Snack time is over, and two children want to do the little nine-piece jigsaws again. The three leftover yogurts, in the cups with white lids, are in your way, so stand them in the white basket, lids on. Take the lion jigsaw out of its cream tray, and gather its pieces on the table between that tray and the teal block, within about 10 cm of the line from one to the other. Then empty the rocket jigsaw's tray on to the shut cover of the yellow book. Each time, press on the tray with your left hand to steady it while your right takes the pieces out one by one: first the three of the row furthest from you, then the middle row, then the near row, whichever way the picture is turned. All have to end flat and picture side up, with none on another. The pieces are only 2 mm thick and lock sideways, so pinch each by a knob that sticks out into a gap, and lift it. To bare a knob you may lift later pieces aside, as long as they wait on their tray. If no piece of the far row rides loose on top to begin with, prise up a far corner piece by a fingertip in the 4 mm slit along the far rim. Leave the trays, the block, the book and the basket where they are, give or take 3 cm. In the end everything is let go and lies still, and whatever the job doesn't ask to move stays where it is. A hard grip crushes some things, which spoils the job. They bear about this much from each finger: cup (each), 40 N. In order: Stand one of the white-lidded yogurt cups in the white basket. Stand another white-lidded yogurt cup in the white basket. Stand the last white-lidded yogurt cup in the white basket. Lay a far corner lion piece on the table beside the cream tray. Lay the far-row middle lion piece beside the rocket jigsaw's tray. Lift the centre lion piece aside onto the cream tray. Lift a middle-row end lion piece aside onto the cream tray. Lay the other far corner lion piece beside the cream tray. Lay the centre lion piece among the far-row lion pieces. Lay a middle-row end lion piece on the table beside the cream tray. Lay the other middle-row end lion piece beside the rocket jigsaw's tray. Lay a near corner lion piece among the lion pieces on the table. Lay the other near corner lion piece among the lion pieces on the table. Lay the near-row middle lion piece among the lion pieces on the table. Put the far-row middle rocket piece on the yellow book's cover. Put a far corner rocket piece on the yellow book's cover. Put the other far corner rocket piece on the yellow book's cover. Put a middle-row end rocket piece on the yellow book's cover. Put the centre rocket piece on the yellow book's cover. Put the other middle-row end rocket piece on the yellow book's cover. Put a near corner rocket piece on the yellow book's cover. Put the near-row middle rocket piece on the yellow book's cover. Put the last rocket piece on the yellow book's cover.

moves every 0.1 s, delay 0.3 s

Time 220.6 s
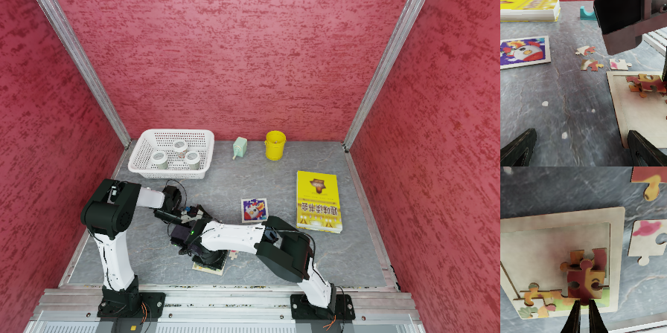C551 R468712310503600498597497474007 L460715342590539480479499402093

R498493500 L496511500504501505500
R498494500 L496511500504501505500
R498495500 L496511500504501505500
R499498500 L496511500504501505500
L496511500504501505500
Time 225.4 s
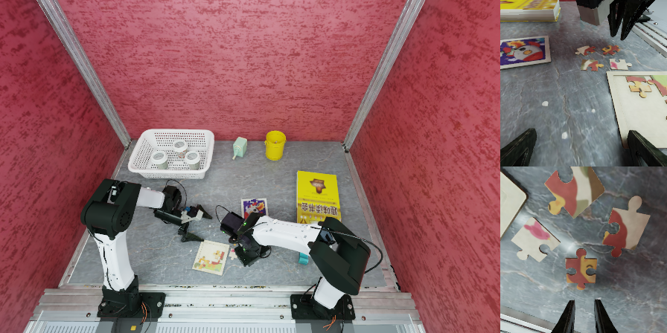C551 R502711315502600499582499557018 L460715342590539480479499402093

L496511500504501505500
L496512500504501505500
R485498499500492500500 L496511500504501505500
R471495497500485501500 L496511500504501505500
R458496497500479501500 L496511500504501505500
R455502493499475499500 L496511500504501505500
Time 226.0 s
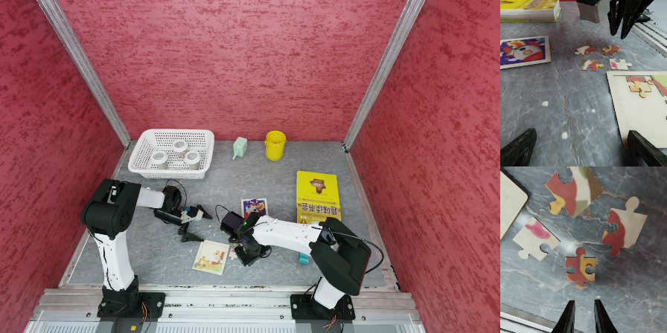C551 R502710315502600499582499558018 L460715342590539480479499402093

R472508493498481497500 L496512500504501505500
R473509493498480497500 L496511500504501505500
R470508493498478497500 L496511500504501505500
R473507493498481498500 L496511500504501505500
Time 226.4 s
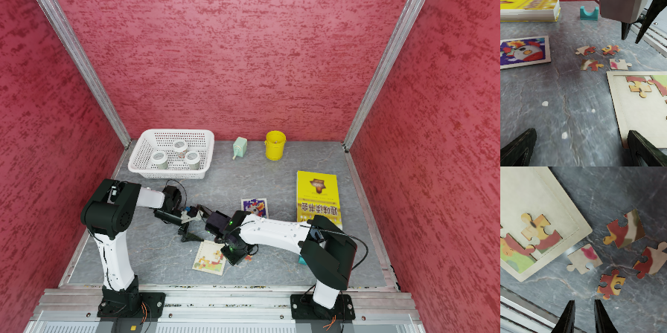C551 R488707315498600501568500573018 L460715342590539480479499402093

R469508492498479498500 L496511500504501505500
R470508491498479498500 L496511500504501505500
R473509493498482498500 L496512500504501505500
R474510492498482498500 L496511500504501505500
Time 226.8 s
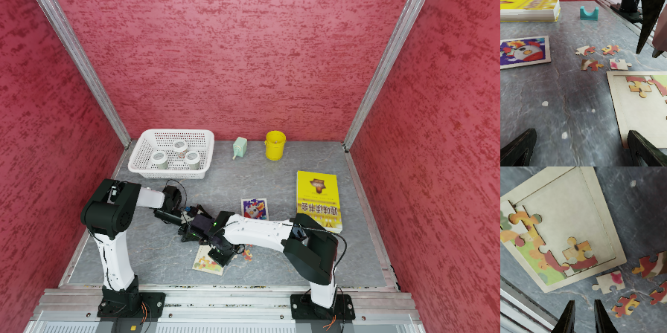C551 R480707314499600501555500584018 L460715342590539480479499402093

R479510491497483497500 L496511500504501505500
R478510492497484497500 L497511500504501505500
R481511491497485497500 L497511500504501505500
R489511491497489497500 L496511500504501505500
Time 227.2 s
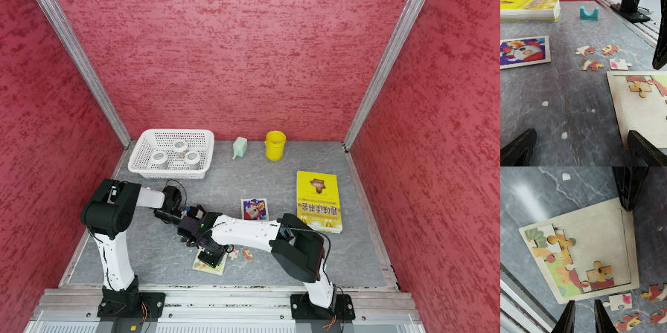C551 R470707314498600502540500592018 L460715342590539480479499402093

R492513490497491497500 L496511500504501505500
R494515490497493497500 L496511500504501505500
R492516489497493497500 L496511500504501505500
R492517489497493498500 L496512500504501505500
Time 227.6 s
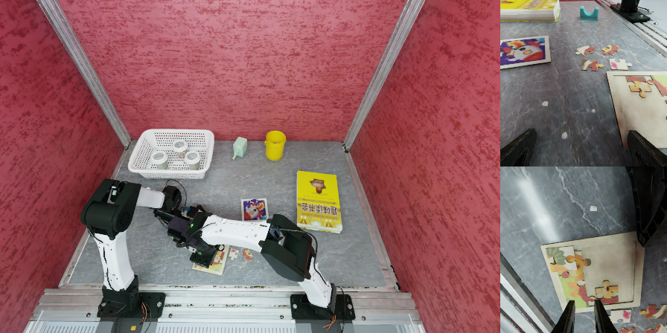C551 R465707313497600501530499595018 L460715342590539480479499402093

R491516489497494498500 L496511500504501505500
R491516490498494498500 L496511500504501505500
R491515491498495499500 L496511500504501505500
R494514492498496498500 L496511500504501505500
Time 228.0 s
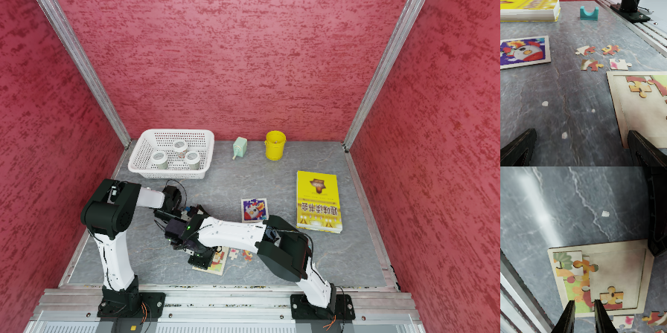C551 R463709312499600501526499597018 L460715342590539480479499402093

R495513494498497499500 L496511500504501505500
R496512495498497499500 L496511500504501505500
R496512494497498499500 L496512500504501505500
R496512494497498499500 L496511500504501505500
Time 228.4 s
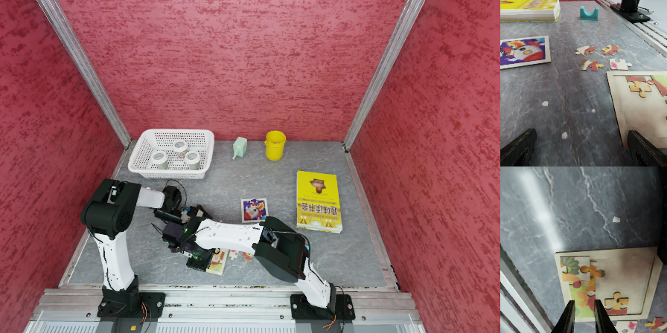C551 R462709311499600501524499597018 L460715342590539480479499402093

R497510495498498499500 L496511500504501505500
R497506496 L496511500504501505500
R497501497 L497511500504501505500
R498500499 L496511500504501505500
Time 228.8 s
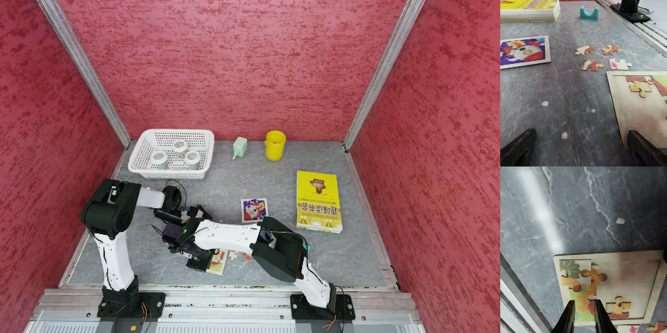C551 R462712311501600500523500597018 L460715342590539480479499402093

L496512500504501505500
L496511500504501505500
L496511500504501505500
L496511500504501505500
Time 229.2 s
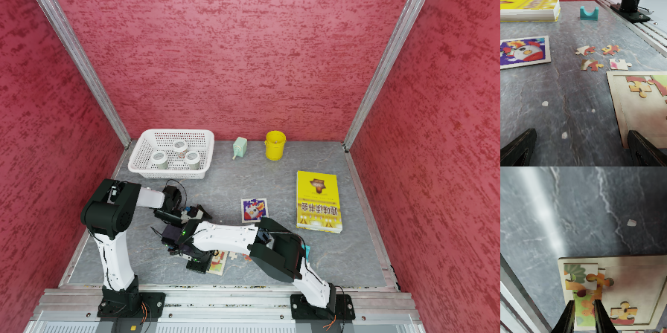C551 R462712310501600499521501598018 L460715342590539480479499402093

R501504499500500499500 L496511500504501505500
R501508497499500497500 L496511500504501505500
R502511497499500497500 L496511500504501505500
R503511497499500496500 L496511500504501505500
R503507497 L496511500504501505500
R503505498 L497511500504501505500
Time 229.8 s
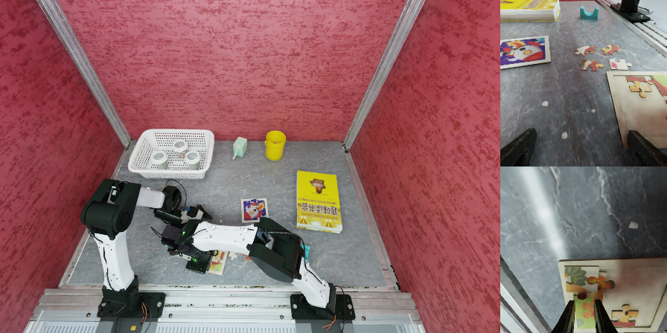C551 R461714310501600499521501598018 L460715342590539480479499402093

R503505498 L496512500504501505500
R503505498 L496511500504501505500
R503505498 L496511500504501505500
R503505498 L496511500504501505500
R503505498500500498495 L496511500504501505500
R503505498500500498495 L496511500504501505500
R503504499500500498492 L497511500504501505500
R503504500500500499493 L496511500504501505500
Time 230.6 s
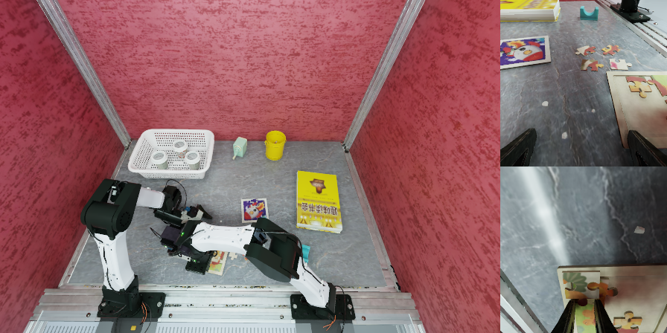C551 R461715309502600499521501598016 L460715342590539480479499402093

R503504500500500499495 L496511500504501505500
R504503502500501499495 L496511500504501505500
R504503502500501499495 L496511500504501505500
R504503502500501499495 L496511500504501505500
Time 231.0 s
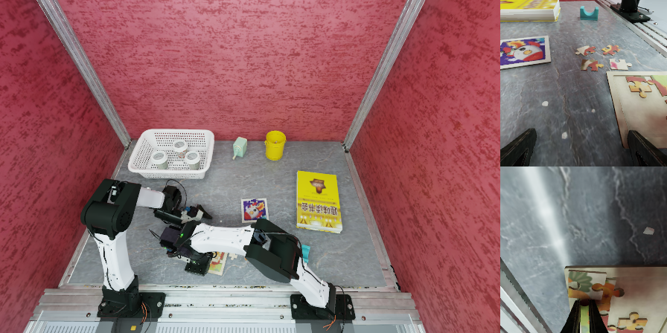C551 R461715308502600498520502598008 L460715342590539480479499402093

R503499502500501499505 L496511500504501505500
R503496501 L496511500504501505500
R502490501 L496511500504501505500
R502483501 L496511500504501505500
R502484501 L497511500504501505500
R502484501 L497511500504501505500
R499484502 L496511500504501505500
R499485502 L496511500504501505500
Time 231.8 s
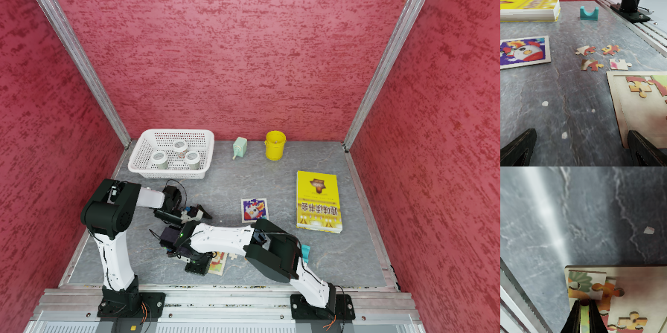C551 R461715308503600497520502598007 L460715342590539480479499402093

R498485502 L496511500504501505500
R497485502 L496511500504501505500
R496486503 L496511500504501505500
R496488502 L496511500504501505500
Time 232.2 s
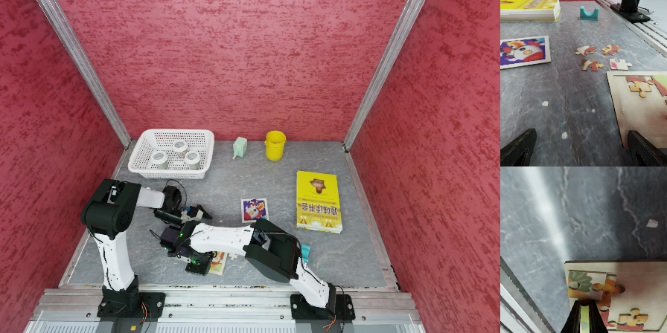C551 R462714308505600497521502598008 L460715342590539480479499402093

R497491502 L496511500504501505500
R498493501 L496511500504501505500
R498493501 L496511500504501505500
R497493501 L496511500504501505500
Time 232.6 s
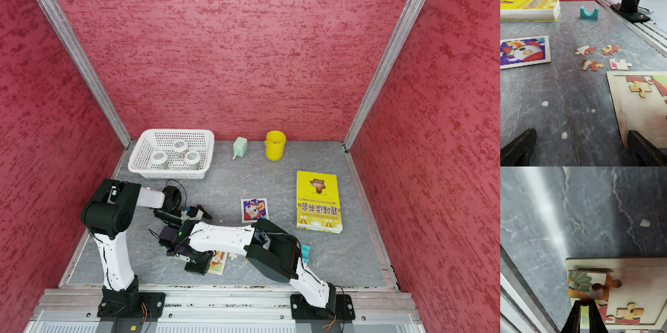C551 R462713308505600497521502598008 L460715342590539480479499402093

R498493501 L496511500504501505500
R498494501 L496511500504501505500
R498496500 L496511500504501505500
L496511500504501505500
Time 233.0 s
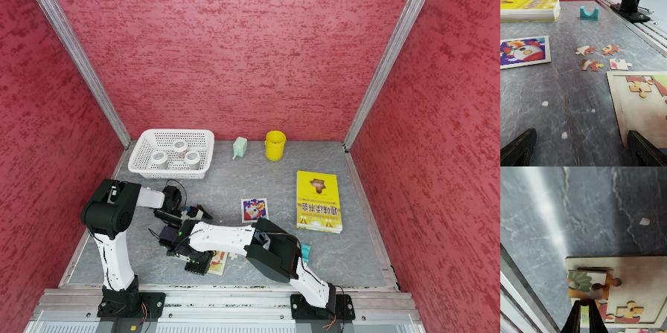C551 R462712308504600497521502598008 L460715342590539480479499402093

L496511500504501505500
L496511500504501505500
L496512500504501505500
R515502499501499500500 L496511500504501505500
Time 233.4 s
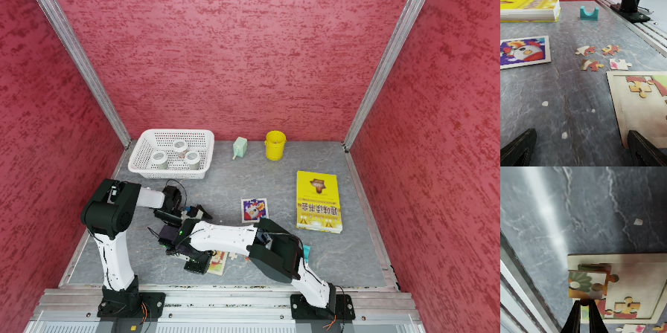C551 R461711308503600498521502598008 L460715342590539480479499402093

R529503498 L496511500504501505500
R537504497 L496511500504501505500
R538504499501498501500 L497511500504501505500
R538507501501497501500 L497511500504501505500
R536508500501497501500 L496511500504501505500
R536508500501497501500 L496511500504501505500
